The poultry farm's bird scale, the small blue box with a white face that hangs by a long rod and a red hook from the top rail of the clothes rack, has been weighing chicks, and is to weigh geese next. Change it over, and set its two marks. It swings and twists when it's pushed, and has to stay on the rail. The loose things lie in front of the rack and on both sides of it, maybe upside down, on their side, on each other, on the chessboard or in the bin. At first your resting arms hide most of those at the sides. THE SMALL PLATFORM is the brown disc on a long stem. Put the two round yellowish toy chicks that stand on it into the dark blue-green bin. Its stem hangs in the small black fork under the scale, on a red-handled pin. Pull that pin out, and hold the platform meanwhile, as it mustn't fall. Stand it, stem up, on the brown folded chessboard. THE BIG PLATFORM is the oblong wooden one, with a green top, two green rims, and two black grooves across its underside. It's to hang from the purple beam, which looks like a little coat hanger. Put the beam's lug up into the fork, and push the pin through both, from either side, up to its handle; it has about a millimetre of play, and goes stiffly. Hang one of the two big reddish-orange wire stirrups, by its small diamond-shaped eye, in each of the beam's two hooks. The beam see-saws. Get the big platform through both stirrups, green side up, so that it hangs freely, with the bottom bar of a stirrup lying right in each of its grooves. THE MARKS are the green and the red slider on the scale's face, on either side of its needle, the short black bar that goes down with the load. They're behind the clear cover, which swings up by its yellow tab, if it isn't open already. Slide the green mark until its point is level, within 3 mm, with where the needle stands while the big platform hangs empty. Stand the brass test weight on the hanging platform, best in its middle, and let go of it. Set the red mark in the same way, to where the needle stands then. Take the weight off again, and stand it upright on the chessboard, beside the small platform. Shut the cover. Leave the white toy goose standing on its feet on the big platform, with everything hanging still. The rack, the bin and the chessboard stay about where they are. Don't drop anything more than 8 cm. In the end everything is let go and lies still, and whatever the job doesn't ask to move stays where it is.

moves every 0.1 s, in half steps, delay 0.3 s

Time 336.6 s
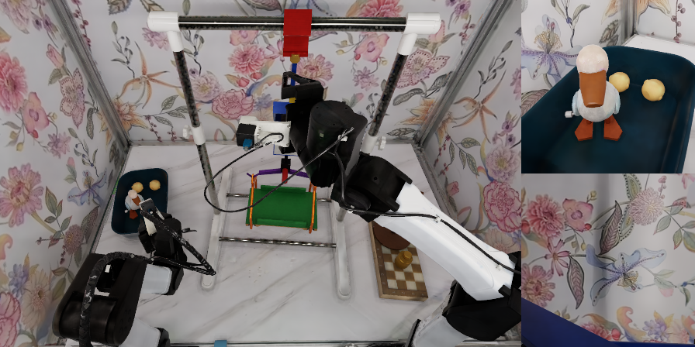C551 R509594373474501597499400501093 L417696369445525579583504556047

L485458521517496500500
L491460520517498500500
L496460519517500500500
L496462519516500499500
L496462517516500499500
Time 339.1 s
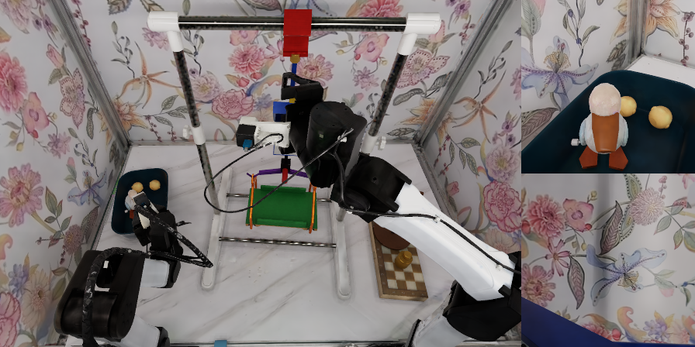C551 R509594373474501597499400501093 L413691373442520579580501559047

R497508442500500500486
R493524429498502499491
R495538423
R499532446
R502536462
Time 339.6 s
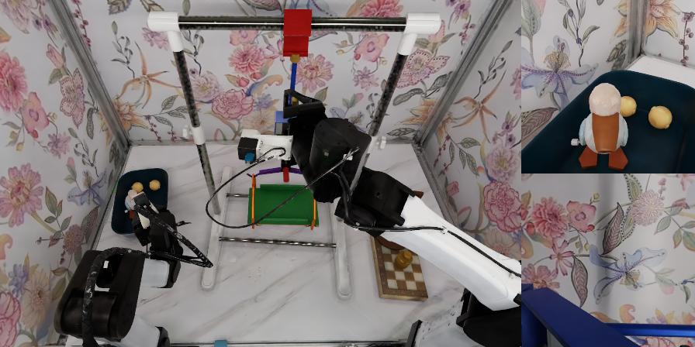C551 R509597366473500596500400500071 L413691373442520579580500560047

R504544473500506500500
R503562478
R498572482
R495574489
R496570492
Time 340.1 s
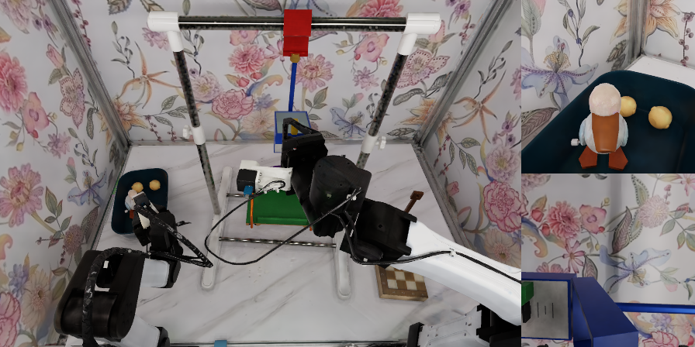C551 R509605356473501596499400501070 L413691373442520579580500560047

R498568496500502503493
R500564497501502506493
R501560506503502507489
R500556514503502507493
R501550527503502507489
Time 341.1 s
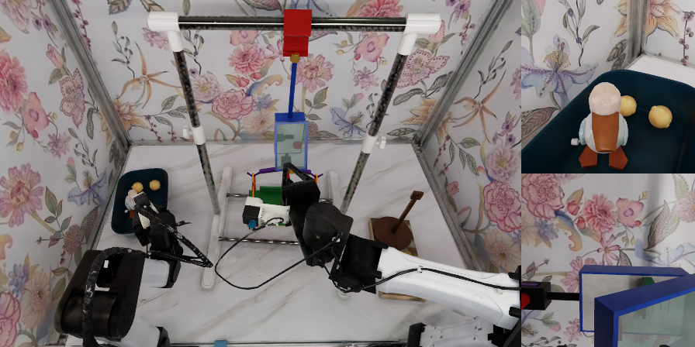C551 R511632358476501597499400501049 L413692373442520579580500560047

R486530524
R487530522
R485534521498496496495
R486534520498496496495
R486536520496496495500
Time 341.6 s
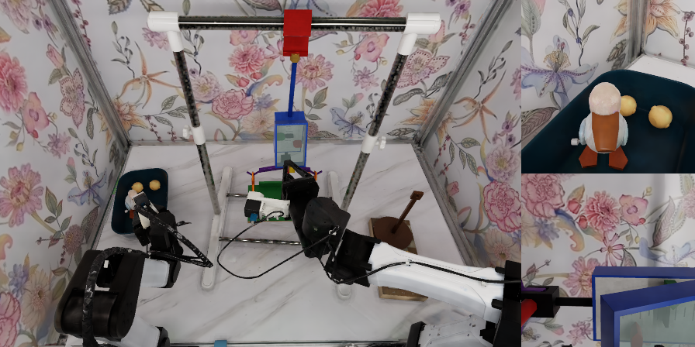C551 R512636363476500597500400500045 L413692373442520579580500560047

R487538518495496494500
R487538518495498494500
R487536518496498495500
R488534514496498495500
R487532508495498494500
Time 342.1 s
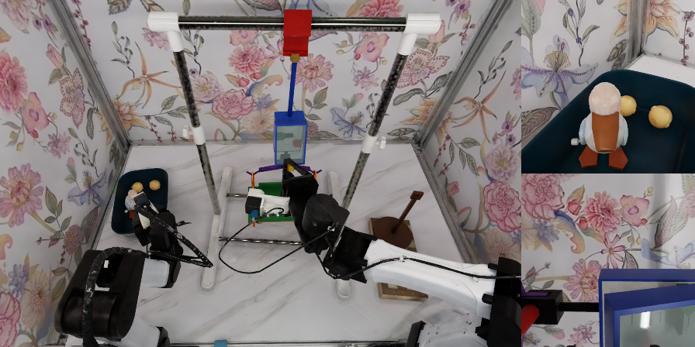C551 R512637366475499597501400499040 L413692373442520579580501560047

R488530506496498492500
R487530505496498492500
R487530505496498492500
R489528505496498492500
R493524503496498492500
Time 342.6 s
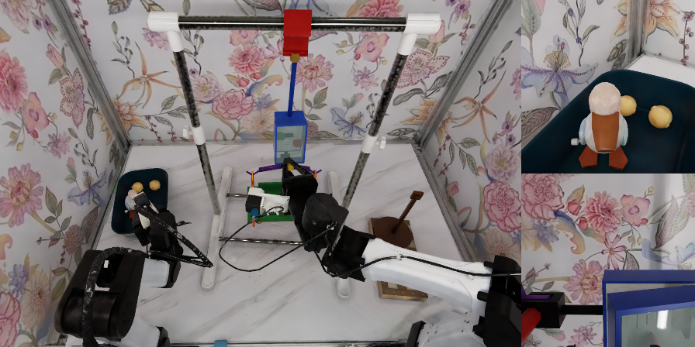C551 R511638367475498597502400499040 L413692373442520579580501560047

R496520502495498494500
R497516500495500494500
R497516500496500495500
R497514500496500495500
R498512499
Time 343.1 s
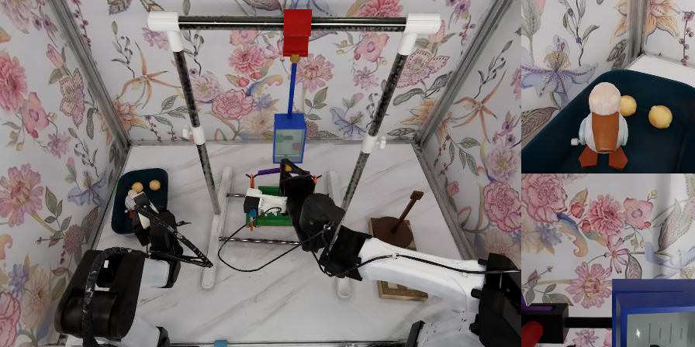C551 R510640368475499597501400499040 L413692373442520579580500560047

R498512499
R498512499
R500510500
R500512500
R500510500
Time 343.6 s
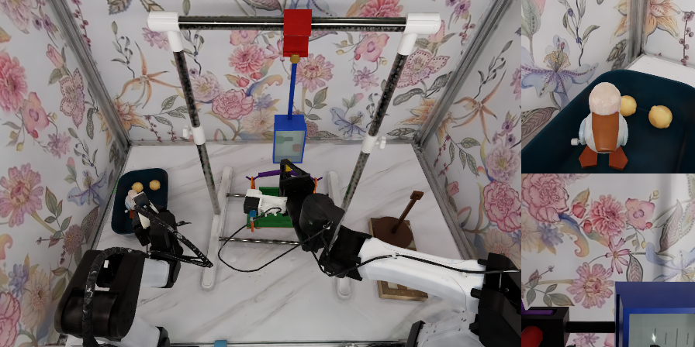C551 R510640368474499597501400500040 L413692373442520579580500560047

R500510500
R500508500
R500508500
R500506500
R500506500
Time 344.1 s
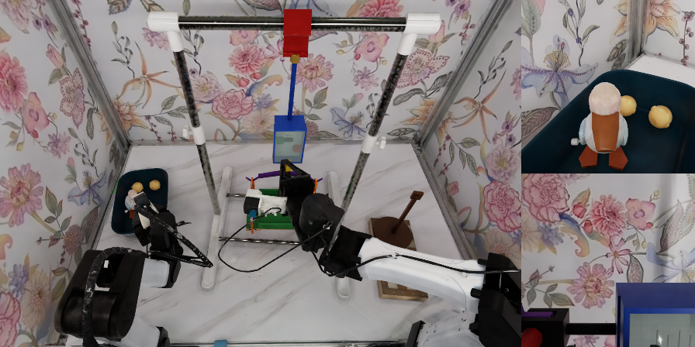C551 R510640368474500597500400500040 L413692373442520579580500560047

R500506500
R500506500
R500506500
R502506501
R502506501
R502506501
R500506500
R500506500
R500506500
R500506500
R500506500
R500506500
R502506501
R502506501
R500494500498500499506 L489506512
R500482497498500499506 L477512526500502503500
R504474481498500499508 L462518544
R508466467 L458516554
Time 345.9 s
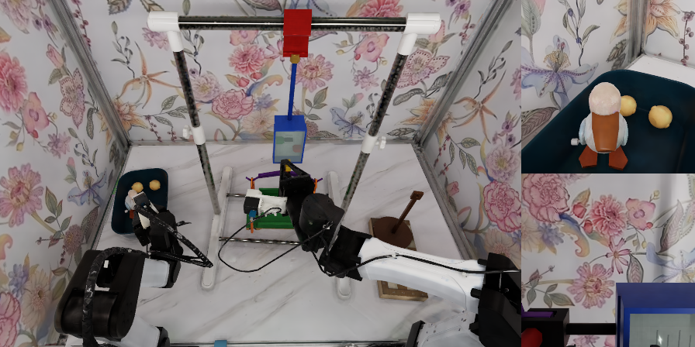C551 R510640368474500597500400500041 L413692373442520579580501560047

R511460459 L466506552503506502500
R513456453504500508500 L476500544506506502500
R516456455505502511500 L484500533503506502500
R520456458506502512500 L486504527503506502500
R519456462508502513500 L488504521
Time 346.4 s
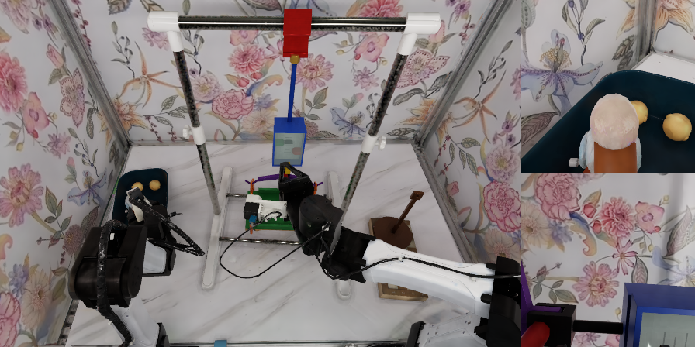C551 R510641365474505596494400504050 L405697381440521577579501561047

R518460471507502515500 L490500515
R514462480507502515500 L491500513
R509464487505502513500 L491500513
R508464489507502515500 L489502516
R508464489507500515500 L489504516
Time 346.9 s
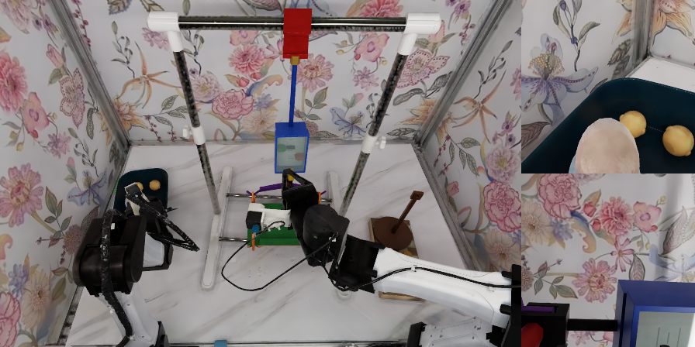C551 R512640359474505596493400504050 L403698385441520578580500560047

R506464487507500515500 L490504515
R507464490507500515500 L492504509
R509460497507502515500 L495504504
R512460501507504515500
R508466503505502513500
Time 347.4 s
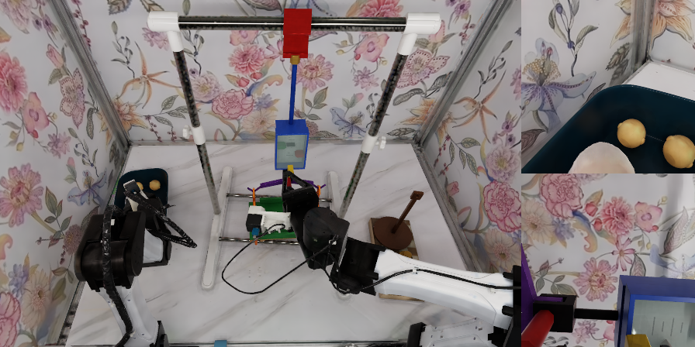C551 R512640358474506596492400504050 L401698388442519579580500560047

R505474503505502511500
R502480504504502508500
R499484502
R499488502
R499492502
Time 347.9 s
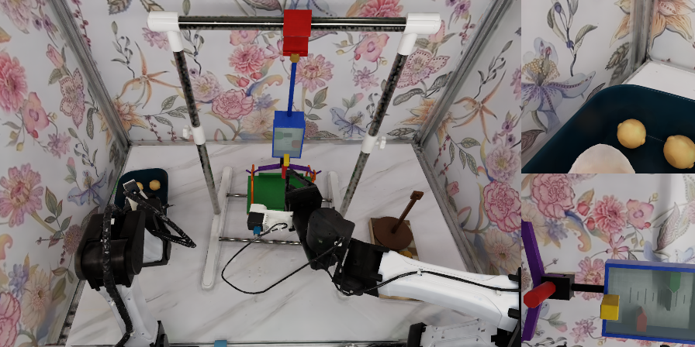C551 R512637357474503597497400502050 L401698389442519579581500559047

hold
hold
R497504500
R497504500
R497504500
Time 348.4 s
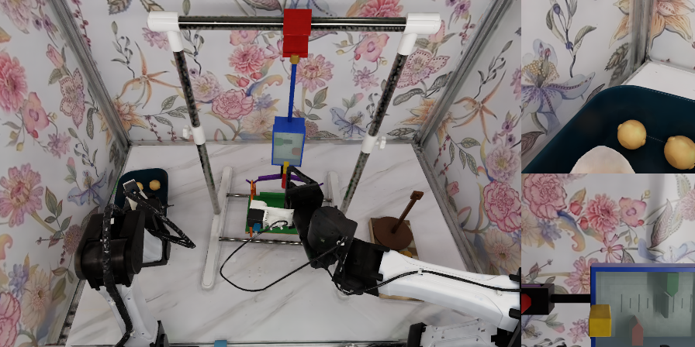C551 R513635357475500597500400500050 L401698389442519579581501559047

R499504502
R499506502
R497506500
R498504499
R497506500
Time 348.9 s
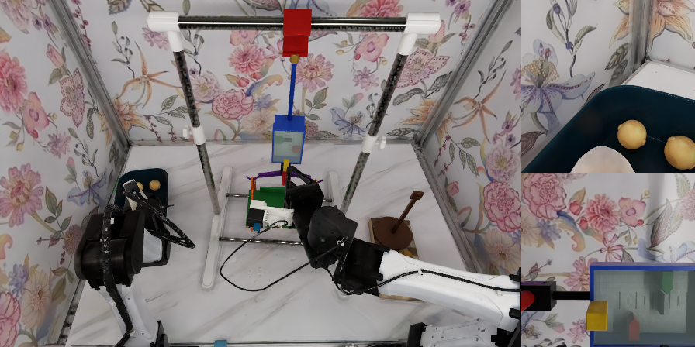C551 R513634357475500597500400500050 L401698389442519579581501559047

R499506502
R499504502
hold
hold
hold
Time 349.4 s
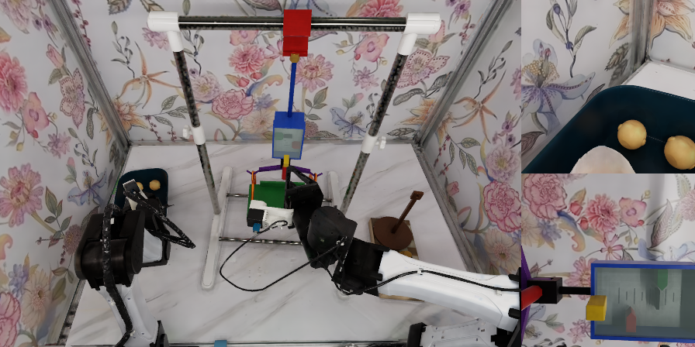C551 R512635357475501597500400500050 L401698389442519579581501559047

hold
hold
L500500500498500499460
L500500500498500499460
L500500500498500499473
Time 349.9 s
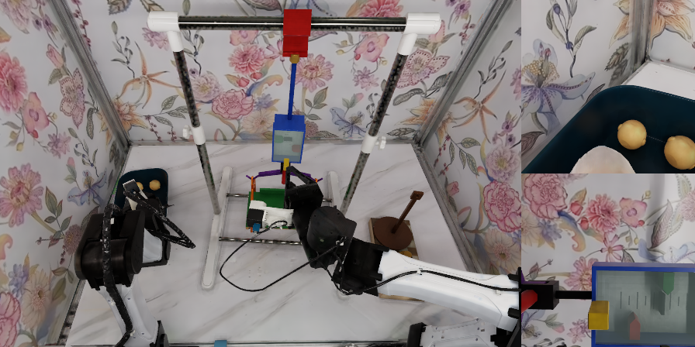C551 R512635357475501597499400500050 L401698389442519579581501559047

L503502500498500499480
L503502500498500499480
L503502500498500499480
hold
hold
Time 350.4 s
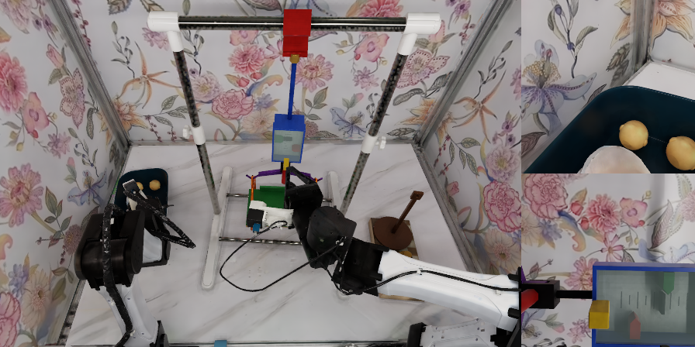C551 R512635357475501597499400501050 L400698389442519579581501559021

hold
hold
hold
hold
R513486506495498507500 L500474497
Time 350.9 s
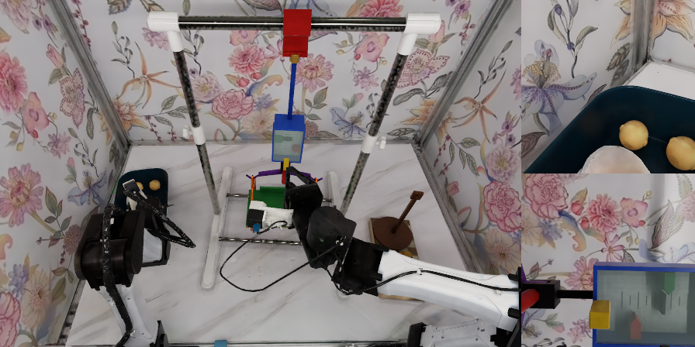C551 R512635357475501597499400501050 L400698389442519579581501559021

R526472515492496511500 L498448499
R536464518489496516500 L500420500
R540460513488494521500 L499398504506500502490
R535464505487492522500 L500388507508500503490
R538472505484490523500 L512398504507504505490
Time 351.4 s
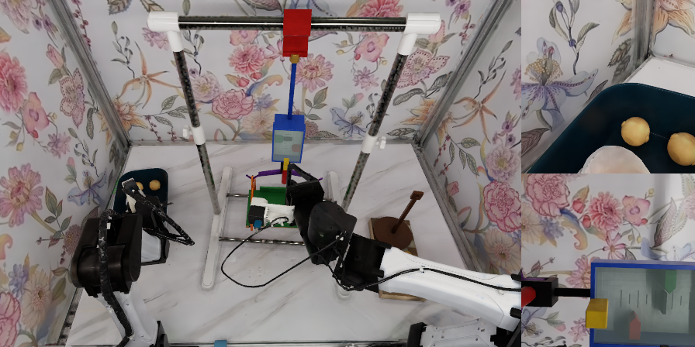C551 R514634359475503597499400503050 L400696388442522578581502559021

R543478505480488522500 L526408498504506505490
R546482500477488526500 L547436492505512506490
R548486494476486527500 L565454487507514507490
R545498488475486529500 L570468480509514508490
R545506485473484528500 L569480470506514509490
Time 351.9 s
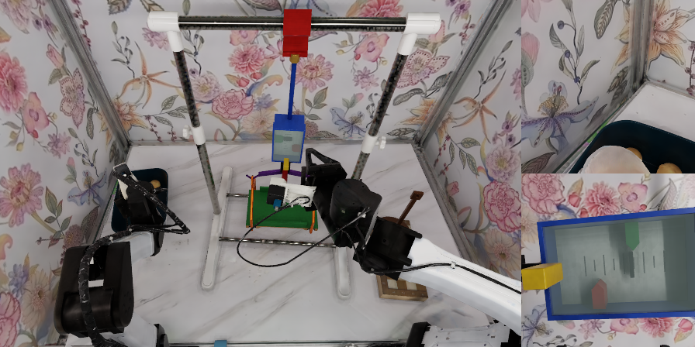C551 R523626363474507596511401510050 L403679387443521580582501558021

R541512480473484528500 L564476464509512508490
R539516476473484528500 L561466462511512508490
R536520469473484528500 L559464461513510506490
R536526466473484528500 L557464460511510505490
R534538465473484528500 L554468457509510504490
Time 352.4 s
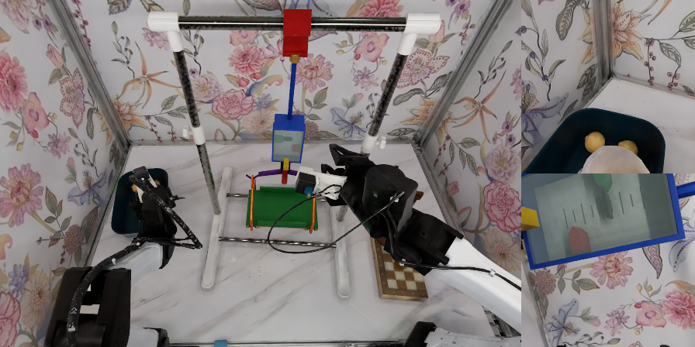C551 R534625363468515593524406524050 L418676383454520586588502547021

R531550466472484527500 L554470454509510504490
R528562463472484527500 L552474453509510501490
R525562461472482527500 L552476453507510500490
R522562457475482526500 L550478452507508497490
R521558456476482527500 L549478451507508497490
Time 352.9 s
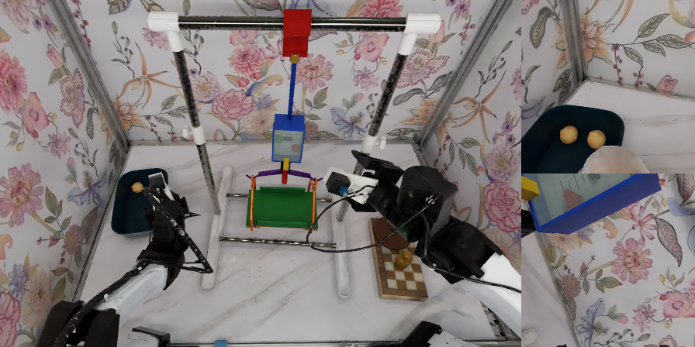C551 R544627358460520590537414536050 L432672375464516592593501537021

R516558455475482529500 L549480451505508496490
R515558457475482529500 L547482450505506496490
R512558458475482529500 L547484450505506496490
R511558456476482532500 L544486450503504495490
R508556454476482532500 L543486452503504495490
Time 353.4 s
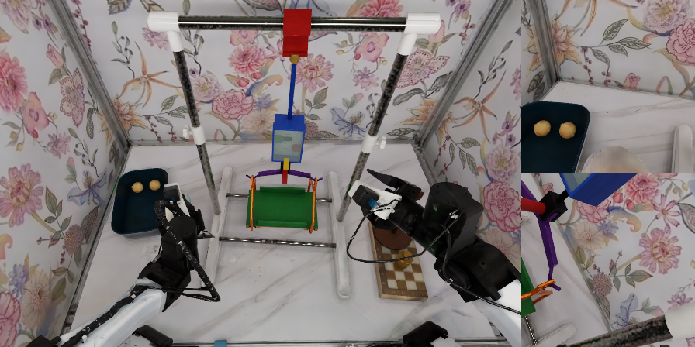C551 R552635352453524585547425547050 L445668365475515596597499525021

R506554456474482533500 L542484454503504495490
R501548457474480533500 L544480455505504493490
R500550461473480532500 L547474457506502492490
R496546461473478532500 L549466461507502490490
R494540459474480531500 L551460462510502490490
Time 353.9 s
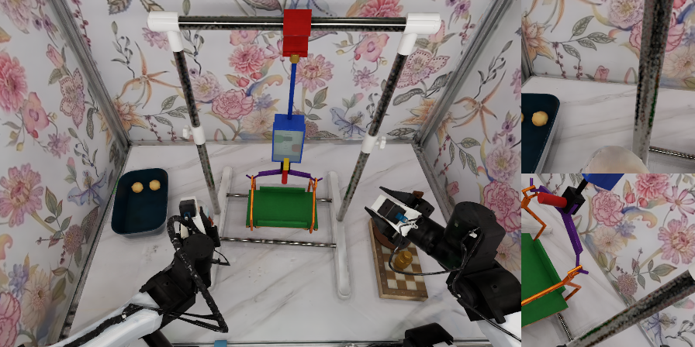C551 R558641345445522581557439555050 L458667355486516598599497515021

R493538458473478532500 L551464465508500491490
R493538458470478533500 L554470467507502493490
R494540459469478534500 L557472474506500492490
R491538460469476534500 L558474477506500492490
R490538459470476533500 L563474480507500493490
